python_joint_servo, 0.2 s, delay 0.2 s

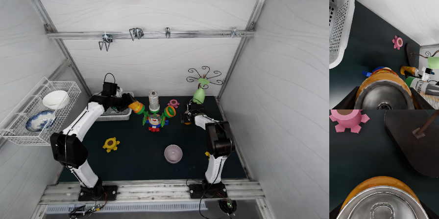R joints 7 108 67 -11 5 5, 474 -255 65, 62 0 -79, 1 -100 2, 87. L joints -14 101 97 -41 19 -41, 459 144 253, 57 -47 -68, 13 -76 64, 66. Camera -135 -60 882, 65 -1 -76, -2 -100 0
right.servo_j([0.125, 1.892, 1.178, -0.193, 0.082, 0.090])
right.gripper.move(0.087)
left.servo_j([-0.243, 1.768, 1.689, -0.712, 0.331, -0.713])
left.gripper.move(0.066)

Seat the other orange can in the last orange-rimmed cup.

right.servo_j([0.124, 1.894, 1.199, -0.190, 0.074, 0.105])
right.gripper.move(0.046)
left.gripper.move(0.025)
